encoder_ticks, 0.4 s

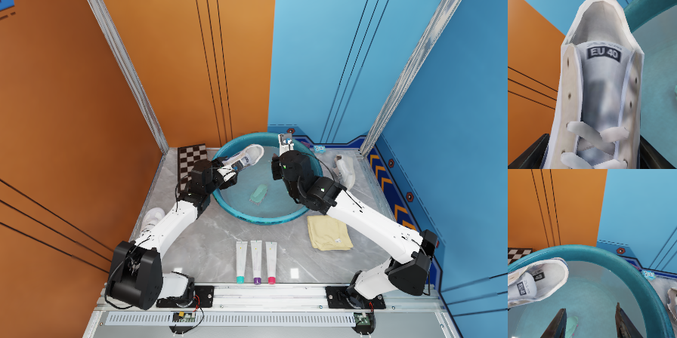R joints 50 87 90 -23 40 9, 367 -35 363, 95 13 -29, 16 -98 9, 45. L joints -16 76 54 8 10 48, 416 155 248, 85 -43 -30, -51 -53 -68, 74. Camera -124 57 882, 64 1 -77, 1 -100 0
2619,3039,3072,1782,2507,2149,45,1866,2914,2659,2139,2167,2590,74

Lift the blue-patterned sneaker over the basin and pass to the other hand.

2605,3074,3138,1688,2486,2147,46,1812,2886,2631,2252,2185,2668,34
